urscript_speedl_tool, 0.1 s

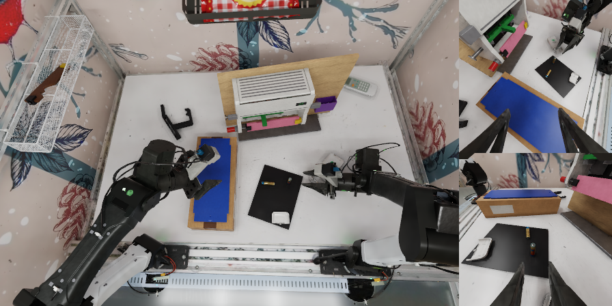R 186 793 239, -92 33 21, 21 -2 98, 35. L -103 657 226, 67 65 36, 48 -1 -88, 71. Camera 853, -7 92 39, 100 8 0

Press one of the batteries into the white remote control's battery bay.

speedl(in_tool([-0.017, -0.024, 0.042, 0.04, -0.01, 0.07]), a=5) # right
rq_move(162) # right
speedl(in_tool([-0.004, 0.001, 0.002, 0.00, 0.00, 0.00]), a=5) # left
rq_move(59) # left
